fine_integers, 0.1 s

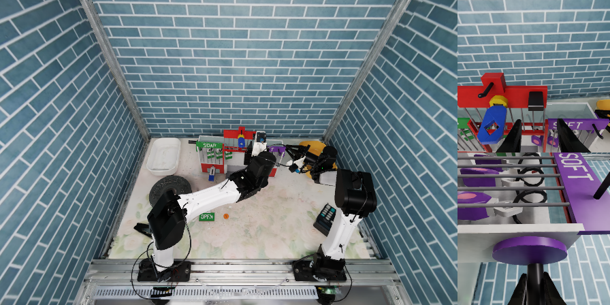R 496 -241 189, 60 80 0, 0 0 100, 17. L 390 -59 333, 99 -7 -9, -7 -100 0, 38. Camera -126 60 893, 64 -1 -77, 0 -100 1
49614,-24055,18890,6111,18514,18494,1711,39032,-5937,33315,22801,-746,20920,3819

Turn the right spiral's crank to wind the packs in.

50088,-24136,19064,6233,18282,18315,1152,39032,-5938,33315,22801,-747,20920,3796
